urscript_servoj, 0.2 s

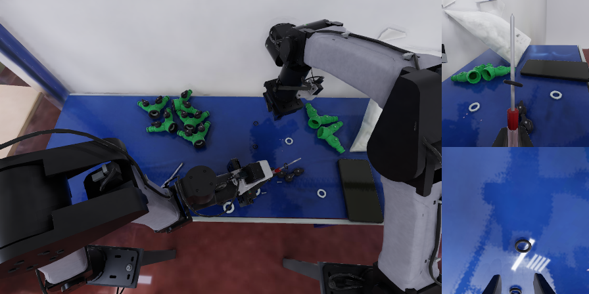R joints 23 133 112 -66 -2 89, 421 -116 33, 2 6 -100, -91 -41 -5, 30. L joints -58 117 31 80 8 8, 219 -89 78, 38 -91 -13, -92 -37 -13, 10. Camera 58 0 549, 43 6 -90, 7 -100 -4
servoj([0.4082, 2.3206, 1.9630, -1.1522, -0.0406, 1.5499]) # right
rq_move(171) # right
servoj([-1.0209, 2.0484, 0.5410, 1.3945, 0.1468, 0.1380]) # left
rq_move(227) # left

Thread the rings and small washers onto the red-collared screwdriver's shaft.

servoj([0.3962, 2.3359, 1.9676, -1.1663, 0.0046, 1.5708]) # right
rq_move(255) # left
